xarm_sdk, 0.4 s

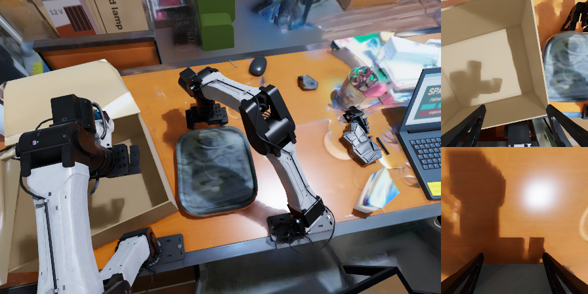R 390 -2 15, 0 0 -100, -3 -100 0, 95. L 190 242 226, 23 0 -97, 0 -100 0, 94. Camera -60 32 783, 42 -8 -90, -18 -98 0
right.set_servo_cartesian([390.2, -2.5, 15.2, -179.8, -0.1, -1.8])
right.set_gripper_position(850)
left.set_servo_cartesian([190.5, 242.1, 226.4, -179.9, -13.3, -0.3])
left.set_gripper_position(848)

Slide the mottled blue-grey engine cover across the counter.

right.set_servo_cartesian([300.9, -7.5, 20.3, -181.8, 13.9, -1.1])
left.set_servo_cartesian([189.8, 242.0, 226.6, -179.9, -13.3, -0.3])
left.set_gripper_position(850)
